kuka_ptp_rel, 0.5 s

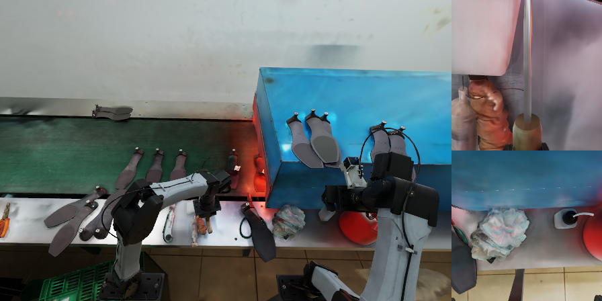R joints -23 62 90 -92 -10 -18, 187 -356 314, 47 -1 -88, -3 -100 0, 92. L joints -45 113 81 -62 0 -61, 246 63 47, -5 5 -100, 28 -96 -6, 17. Camera -109 2 856, 67 -1 -75, 0 -100 2

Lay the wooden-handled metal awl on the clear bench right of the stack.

L: PTP_REL {A1 0.03, A2 -0.14, A3 0.01, A4 0.05, A5 0.15, A6 0.03}
L: GRIP(4.9)
